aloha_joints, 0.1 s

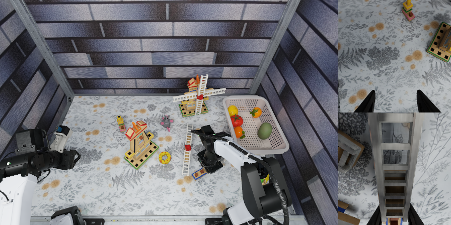R joints 16 87 52 -54 -1 77, 235 -234 37, 0 1 -100, -87 -50 -1, 31. L joints 16 51 59 -66 15 22, 218 322 206, 56 -10 -82, -18 -98 0, 57. Camera -120 -59 874, 64 0 -77, 0 -100 0
[0.288, 0.888, 1.026, -1.148, 0.264, 0.392, 0.61, 0.285, 1.523, 0.907, -0.941, -0.012, 1.336, 0.34]

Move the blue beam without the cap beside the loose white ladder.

[0.288, 0.888, 1.026, -1.148, 0.264, 0.392, 0.61, 0.289, 1.522, 0.885, -0.927, -0.009, 1.336, 0.00]
